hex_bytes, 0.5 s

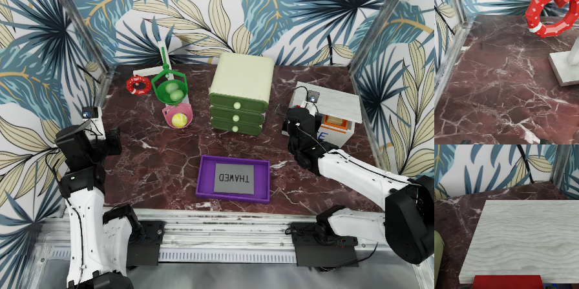R 268 658 480, 31 34 89, 94 0 -33, 50. L -348 634 398, -7 48 87, 100 2 7, 45. Camera 844, -2 88 48, 100 2 0

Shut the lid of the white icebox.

64A81683C7FE7AE79C7968008008008008008007DA
